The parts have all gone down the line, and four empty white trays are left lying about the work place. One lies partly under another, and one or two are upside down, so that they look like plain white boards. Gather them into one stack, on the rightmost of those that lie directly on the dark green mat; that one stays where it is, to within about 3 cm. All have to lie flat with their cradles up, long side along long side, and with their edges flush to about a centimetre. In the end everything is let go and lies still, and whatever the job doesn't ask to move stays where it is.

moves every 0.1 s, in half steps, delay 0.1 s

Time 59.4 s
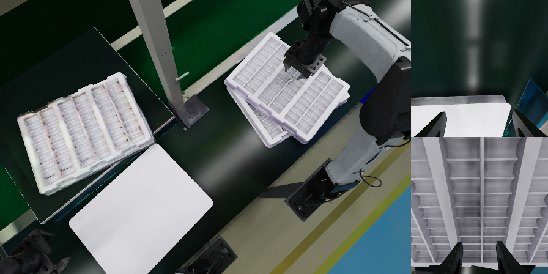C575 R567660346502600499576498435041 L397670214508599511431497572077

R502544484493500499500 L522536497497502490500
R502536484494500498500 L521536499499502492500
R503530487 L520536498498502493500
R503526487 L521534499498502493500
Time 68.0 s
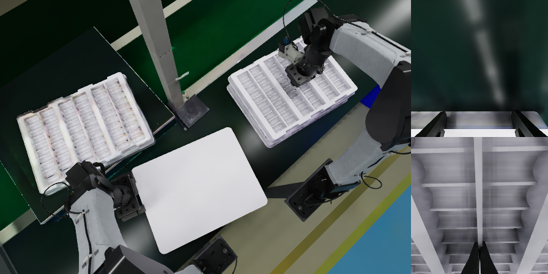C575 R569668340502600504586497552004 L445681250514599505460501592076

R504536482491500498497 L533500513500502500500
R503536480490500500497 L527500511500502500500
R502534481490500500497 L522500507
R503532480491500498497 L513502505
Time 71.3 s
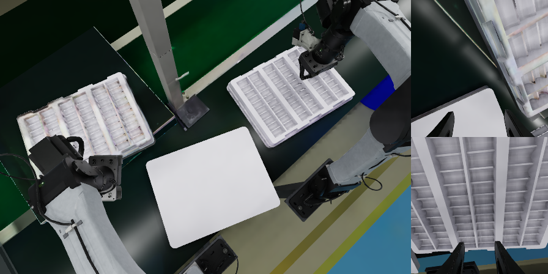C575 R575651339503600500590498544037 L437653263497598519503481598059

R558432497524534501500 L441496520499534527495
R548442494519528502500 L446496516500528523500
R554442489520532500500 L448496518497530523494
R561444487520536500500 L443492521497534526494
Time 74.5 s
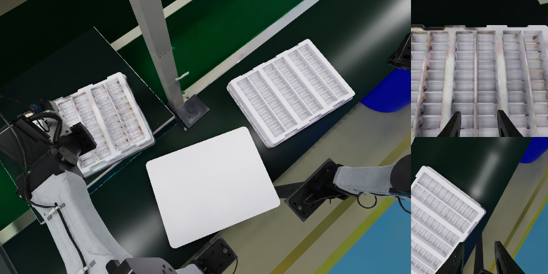C575 R618623332517591537593498463037 L411644289473579555589499546043

L478504506
L483504502
L487504500
L493498502
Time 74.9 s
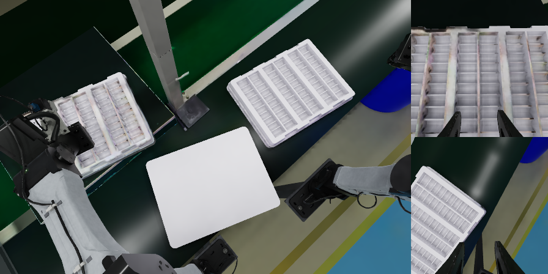C575 R618623332517591537593498463037 L409645289472579555589500545043

L496498502
hold
hold
hold
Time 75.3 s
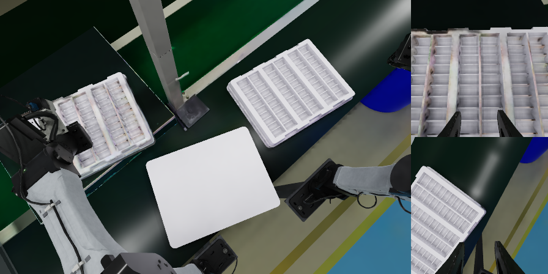C575 R618623332517591537593498463037 L408645290472579555589500545043

L494526508
L489550517
L494552511
L502564504495500493500
L505564504497500495500
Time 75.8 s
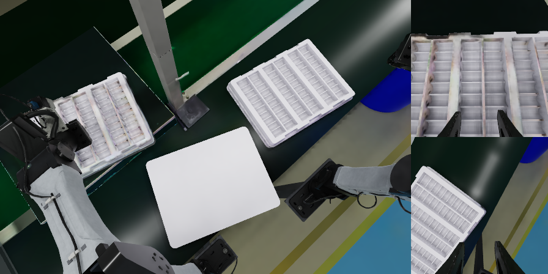C575 R618623332517591537593498463037 L405648293470577557589501545043

L508568503495500493500
L514562498492500491500
L515554497493500492500
L514546498495500493500
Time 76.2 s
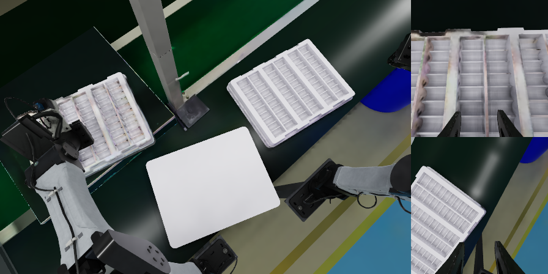C575 R618623332517591537593498463037 L403654295470577557589501545043

L517542495495500493500
L517546495493500492500
L517546495495500493500
L515548497495500493500
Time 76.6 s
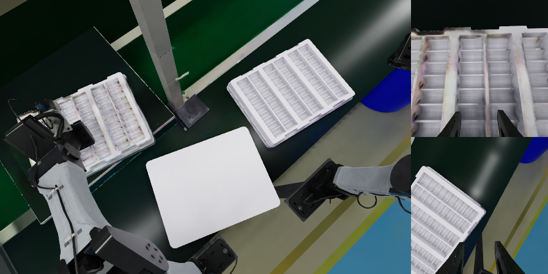C575 R618623332517591537593498463037 L403656295470576557589501545043

L518544494493500492500
L519544492493500492500
L519544492495500493500
L519540492495500493500
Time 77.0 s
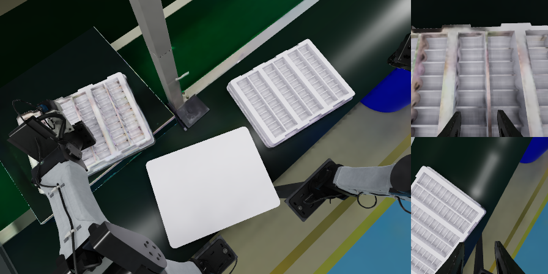C575 R618623332517591537593498463037 L402658296470576557589502545043

L522538492493500492500
L521532493493500492500
L519532492493500492500
L517530491495500493500
L519530492495500493500
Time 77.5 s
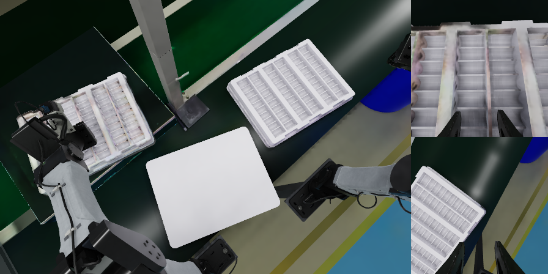C575 R618623332517591537593498463037 L403660295470576557589501545043

L516524492495500493500
L508512496
L506506499
L506506499
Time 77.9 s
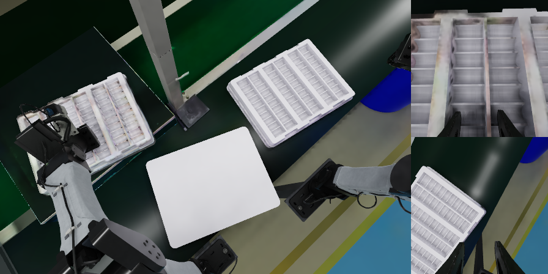C575 R618623332517591537593498463037 L404662294471578556589500545043

L506506499
L506504499
L504502501
hold
hold
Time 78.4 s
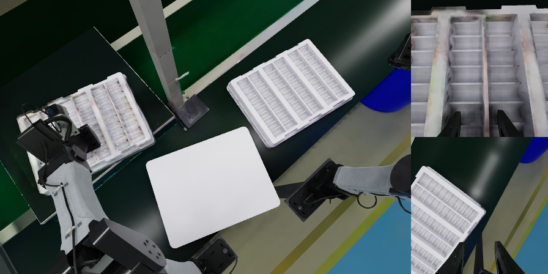C575 R618623332517591537593498463037 L404663294472579555589500545043

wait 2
L504500501500498500475
L508500503500498500475
L506500502500500500471
L503498500500500503481
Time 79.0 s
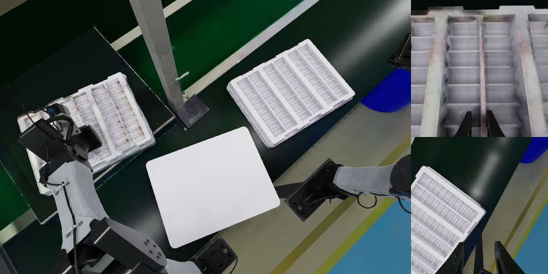C575 R618623332517591537593498463037 L405663295473579555589499545012

L498498496
L498498496
L498498496
L498498496
L498488496
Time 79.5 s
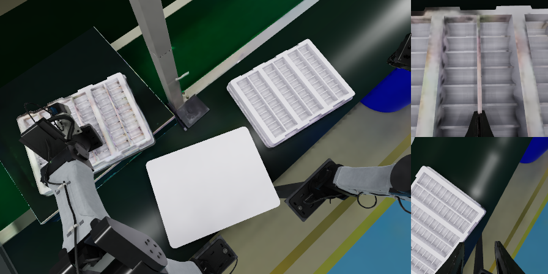C575 R618623332517591537593498463037 L406663295473579555589500545004

L498478496
L498442496
L498408496
L494388475497496500497
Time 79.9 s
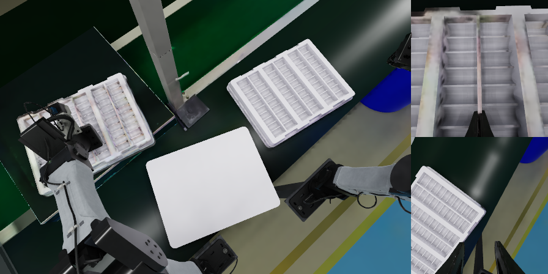C575 R618623332517591537593498463037 L406662294474580554590500544004

L491378457496494505497
L490392441495494509497
L484402429496494515497
L483410421495494516497
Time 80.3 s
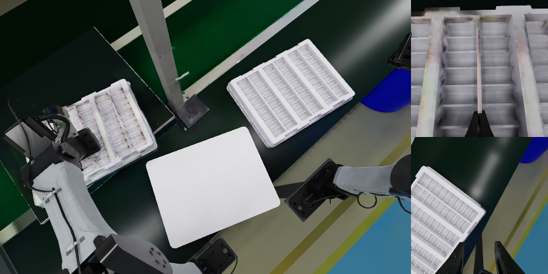C575 R618623332517591537593498463037 L411656286480587545589497546004

L487424439498496516497
L503434441498500516497
L521440438496504515497
L532438426493506515497
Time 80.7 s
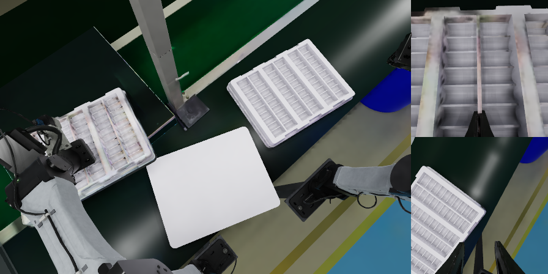C575 R618623332517591537593498463037 L411650277477588541588501548004

L515434445499504517497
L525436456502506520497
L540444458502508520497
L557446453502510520497
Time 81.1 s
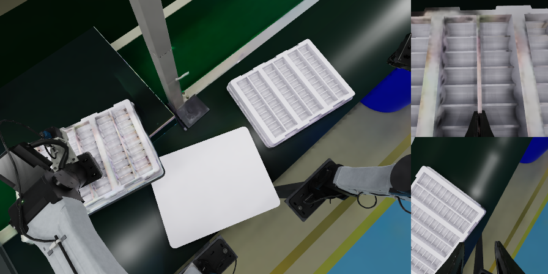C575 R618623332517591537593498463037 L419647267477590537589504546004

L535444469504508521497
L543450481507510521497
L556464483508512519497
L572468483508512519497
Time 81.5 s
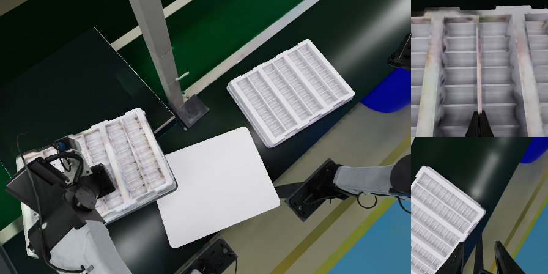C575 R618623332517591537593498463037 L428644260474589538590509542004

L547460491508510519497
L545464495511506519497
L552478495510504516497
L570486491510502513497
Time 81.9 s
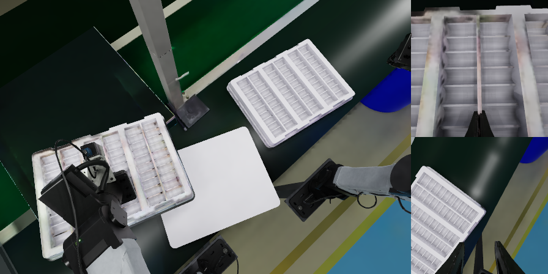C575 R618623332517591537593498463037 L440644258472587541592512536004

L545476497511500511497
L542480498511494509497
L551488499511492506497
L567496499512490504497
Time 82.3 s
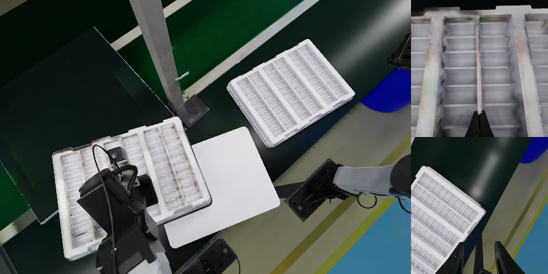C575 R618623332517591537593498463037 L452646257472586543593514533004

L540486501511488506497
L537484501510482503497
L546488503509478502497
L547490501510480500497
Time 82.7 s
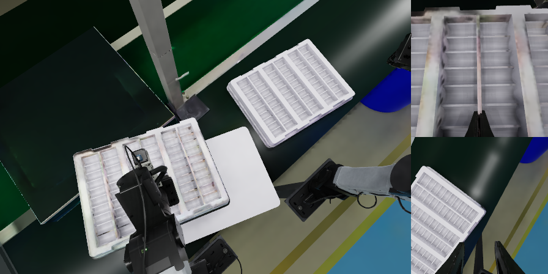C575 R618623332517591537593498463037 L463649257473586544593512534004

L548486504510472497497
L552484508510468497497
L537480511511470499497
L534474522513468500497
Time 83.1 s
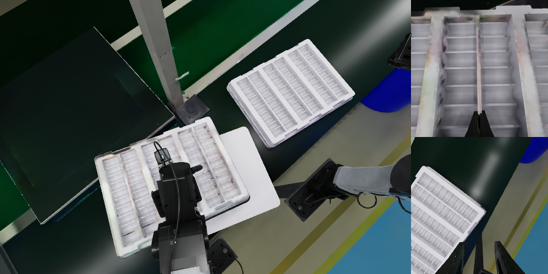C575 R618623332517591537593498463037 L476651258474587542592509538004

L541468529513466500497
L543460536516470500497
L542444550526470500497
L546440559528472497497
